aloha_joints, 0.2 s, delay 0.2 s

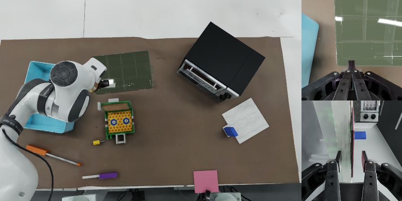R joints 16 -51 131 -164 -3 113 56, 122 -268 -5, 96 -28 0, 0 0 100, 40. L joints -12 15 -8 -105 7 128 -26, 638 250 116, 13 3 -99, 11 -99 -1, 0. Camera 458 19 877, 14 -1 -99, -1 -100 1
[-0.206, 0.259, -0.139, -1.838, 0.115, 2.235, -0.455, 0.01, 0.278, -0.890, 2.287, -2.857, -0.055, 1.971, 0.979, 0.45]

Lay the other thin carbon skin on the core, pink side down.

[-0.206, 0.259, -0.139, -1.838, 0.115, 2.235, -0.455, 0.00, 0.278, -0.889, 2.287, -2.860, -0.055, 1.967, 0.981, 0.00]
